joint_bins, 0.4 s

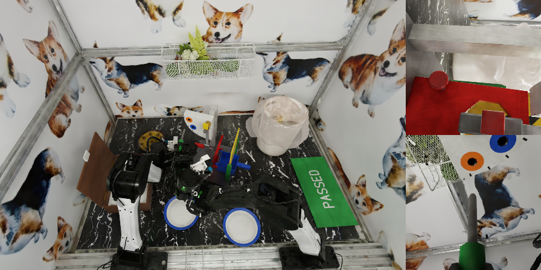R joints 68 124 84 53 62 95, 339 148 259, 99 11 8, 5 27 -96, 18. L joints -9 120 48 61 51 -82, 431 102 108, 47 -87 -12, 8 -10 99, 43. Camera -128 69 894, 63 -1 -77, -3 -100 -1

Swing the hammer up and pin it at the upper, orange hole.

128 128 129 128 128 128 0 124 138 133 143 126 120 122
